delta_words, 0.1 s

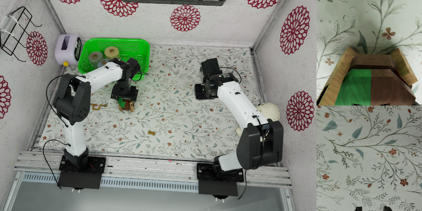R 201 761 472, -5 92 38, 100 1 10, 22. L -163 851 489, -6 100 -5, 99 5 -12, 75. Camera 912, 0 88 48, 100 0 0

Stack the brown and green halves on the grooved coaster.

R right 0 tipaway 0 L right 1 up 1 away 2 tipaway 0 close 7
